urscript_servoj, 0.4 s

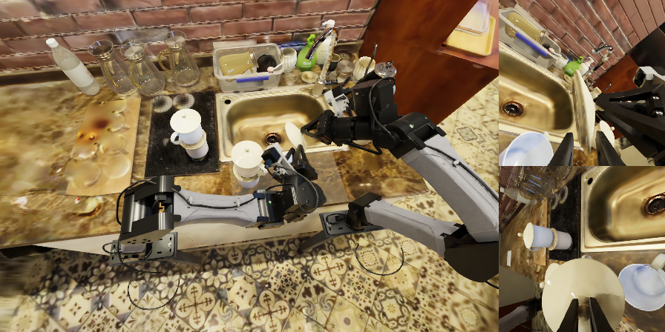R joints 21 51 55 -45 -22 44, 224 -188 259, 50 62 -61, 1 -71 -71, 12. L joints -89 118 83 22 -72 -60, 172 -150 242, 96 -29 -6, -16 -67 72, 23. Camera -119 16 761, 45 -5 -89, -13 -99 -1
servoj([0.3697, 0.8895, 0.9671, -0.7917, -0.3905, 0.7671]) # right
rq_move(221) # right
servoj([-1.5502, 2.0644, 1.4555, 0.3771, -1.2540, -1.0402]) # left
rq_move(190) # left

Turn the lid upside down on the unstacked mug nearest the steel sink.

servoj([0.3740, 0.8888, 0.9625, -0.7925, -0.3869, 0.7641]) # right
rq_move(255) # right
servoj([-1.5502, 2.0644, 1.4648, 0.3660, -1.2499, -1.0482]) # left
rq_move(232) # left
